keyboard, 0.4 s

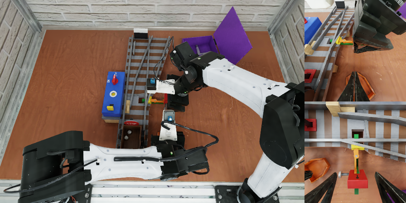R 58 643 325, -40 91 2, 3 -1 100, 87. L 48 647 215, -1 58 81, 100 1 0, 0. Camera 716, 0 90 44, 100 0 0

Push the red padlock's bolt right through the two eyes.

R> f4
